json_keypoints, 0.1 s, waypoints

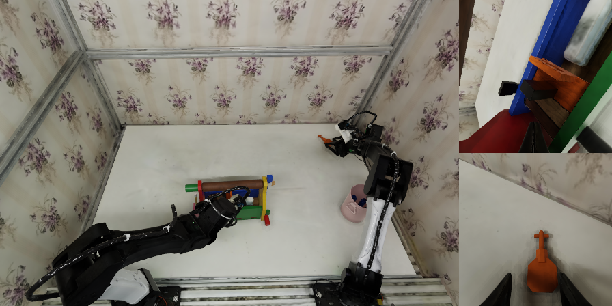R 612 -426 26, 69 52 -50, 59 -80 -1, 50. L 271 102 99, 81 -7 -59, -56 -44 -71, 0. Camera -149 59 875, 64 -2 -77, -2 -100 0
{"right": {"points": [528.8, -488.4, 86.3, 591.2, -398.4, 26.2, 632.6, -454.5, 25.5]}, "left": {"points": [174.4, 110.9, 169.6, 265.5, 97.8, 92.0, 276.7, 106.5, 106.1]}}

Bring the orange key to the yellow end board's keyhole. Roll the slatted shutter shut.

{"right": {"points": [537.9, -485.6, 74.5, 604.2, -398.5, 14.0, 643.9, -456.6, 14.8]}, "left": {"points": [187.3, 104.3, 161.0, 279.6, 88.9, 85.2, 290.6, 97.7, 99.4]}}
